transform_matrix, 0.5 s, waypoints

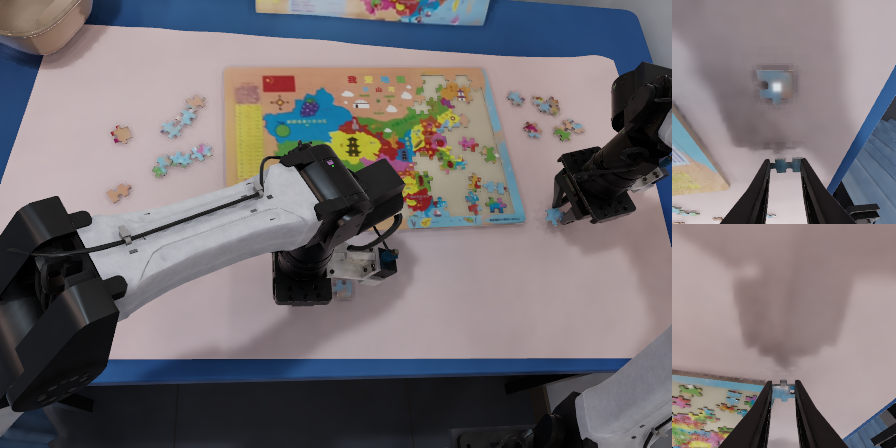R 330 -438 43, -1 1 -100, -97 -25 1, 25. L 224 -37 32, -5 7 -100, -100 -1 5, 32. Camera 15 0 700, 41 -13 -90, -5 -99 12
right matrix: 0.246 -0.969 -0.011 0.330 -0.969 -0.246 0.008 -0.438 -0.010 0.008 -1.000 0.043; gripper: 0.025
left matrix: 0.009 -0.999 -0.053 0.224 -0.998 -0.012 0.070 -0.037 -0.070 0.053 -0.996 0.032; gripper: 0.032

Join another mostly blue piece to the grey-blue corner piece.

right matrix: 0.245 -0.969 -0.010 0.331 -0.969 -0.246 0.008 -0.438 -0.010 0.007 -1.000 0.043; gripper: 0.019
left matrix: -0.006 -1.000 -0.006 0.233 -1.000 0.006 0.004 -0.040 -0.004 0.006 -1.000 0.040; gripper: 0.026
